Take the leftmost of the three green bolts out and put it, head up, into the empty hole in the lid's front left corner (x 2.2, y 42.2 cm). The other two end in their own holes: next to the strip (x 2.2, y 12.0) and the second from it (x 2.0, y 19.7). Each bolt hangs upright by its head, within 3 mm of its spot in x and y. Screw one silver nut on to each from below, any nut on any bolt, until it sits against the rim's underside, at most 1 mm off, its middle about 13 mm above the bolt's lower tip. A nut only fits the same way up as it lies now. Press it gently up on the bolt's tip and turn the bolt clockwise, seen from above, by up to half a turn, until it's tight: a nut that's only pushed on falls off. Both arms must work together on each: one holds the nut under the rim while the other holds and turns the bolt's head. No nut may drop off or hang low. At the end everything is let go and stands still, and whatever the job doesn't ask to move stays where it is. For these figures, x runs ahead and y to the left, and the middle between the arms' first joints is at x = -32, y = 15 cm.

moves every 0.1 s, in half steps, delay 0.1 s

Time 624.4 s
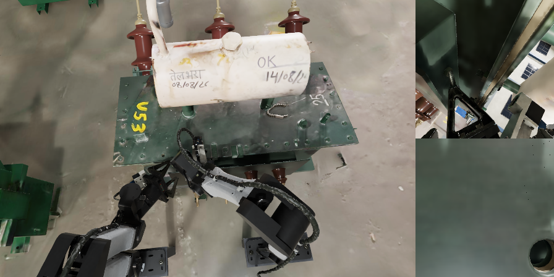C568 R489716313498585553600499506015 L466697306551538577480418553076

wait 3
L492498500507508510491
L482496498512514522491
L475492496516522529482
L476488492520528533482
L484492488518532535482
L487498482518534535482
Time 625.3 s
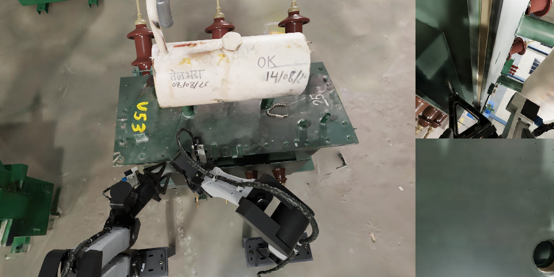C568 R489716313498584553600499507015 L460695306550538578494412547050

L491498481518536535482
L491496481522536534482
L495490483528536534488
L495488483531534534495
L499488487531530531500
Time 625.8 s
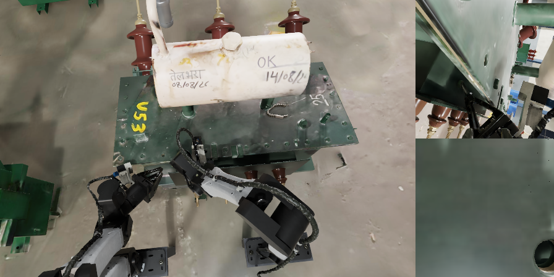C568 R489716313497585553600499507015 L456694304554539574519408535022

L499484493530526527500
L502484496529524523500
L499484499527522521500
R500502500501500499490 L497486500527520521500
R497500500504500499490 L497488500526518520500
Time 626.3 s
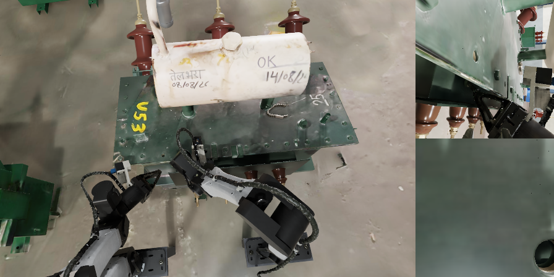C568 R489716313497585553600499507015 L456693302558537573536408517022

R497502500506500500490 L497490500526518520500
R496502498507500502490 L497490500527518521500
R497502500 L496490501530518521500
R499504501 L497492503530518521500
R501506501 L496492501530518521500
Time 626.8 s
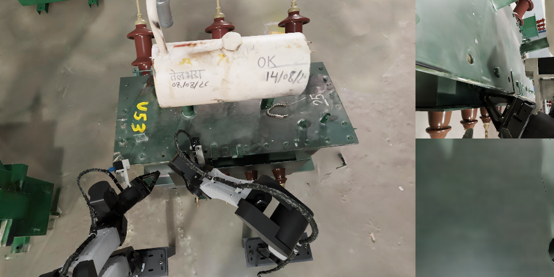C568 R487715313496584555600499508015 L455693301559535573548412503022

R501506504 L496492501531518523500
R501506504 L496492501531518523500
R500506503 L497496500531518523500
R500504503 L497496500531518523500
R497504503 L497496500533516521500
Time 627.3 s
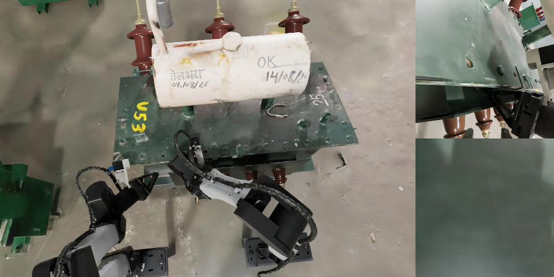C568 R487715313496583555600500507015 L454694301560532573558419488022

R497504503 L497496497533516521500
R497504503 L499498496530516521500
R497504503 L499500493530516521500
R497504503 L500502492530516521500
R494504503 L499508490533518524500
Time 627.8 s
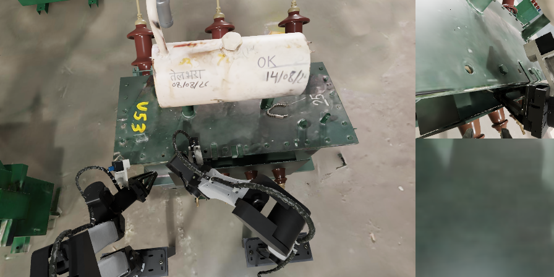C568 R486716313496583556600500507015 L452695301561529574566430472022

R491502502 L501512489538520530500
R491502502 L501512489541522533500
R491502502 L502512487544522533500
R493502504 L503510489541522530500
R493502504 L506510489538522530500
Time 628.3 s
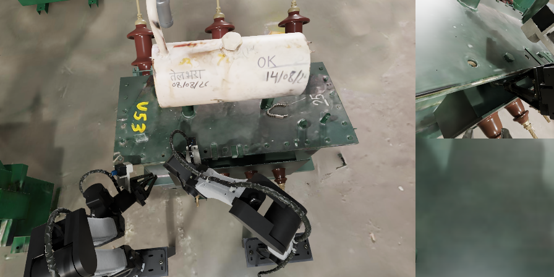C568 R484716313496583555600500508015 L452699299563527573573448455022

R491502502 L508506490537520529500
R491502502 L506506492534520526500
R491502502 L505510493531518523500
R493502504 L504510496530518521500
R493502504 L503510500532518520500
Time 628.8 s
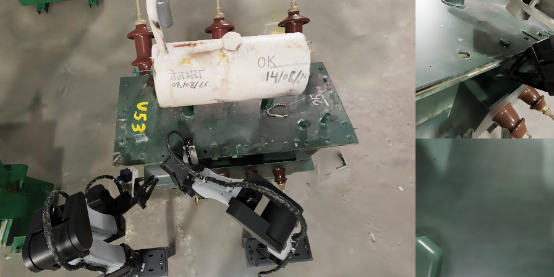C568 R482716313496583555600499508015 L452703298566525571575469442022

R493502504 L501506504533516521500
R493502504 L500508506532516520500
R493502504 L500506506532514520500
R493502504 L498508507529514517500
R493502504 L498510504525512515500
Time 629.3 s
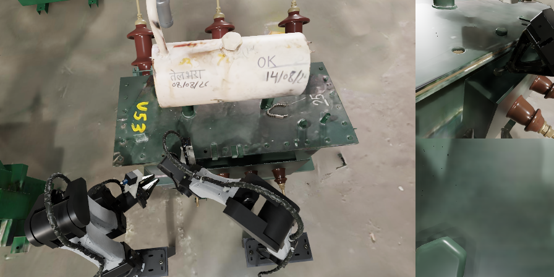C568 R480716313496583555600499508015 L452707299568523570573487433022

R496502504 L500506503521512511500
R496502504 L501506501518510508500
R496502504 L501508501514510506500
R496502504 L500512500513508505500
R498502504 L500506500511508503500
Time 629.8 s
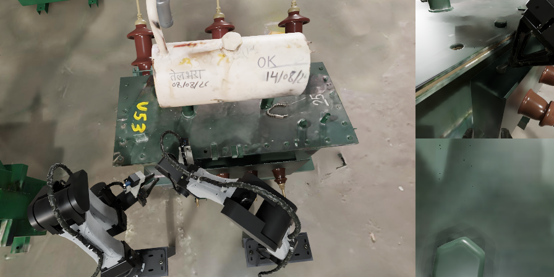C568 R478716313496583555600499508015 L452710300569522569571500430022

R501502504 L503504494506506500500
R503502506 L505498493504506499500
R503502506 L505498493503506497500
R501502504 L505498493503506497500
R501502504 L505498493502506496500
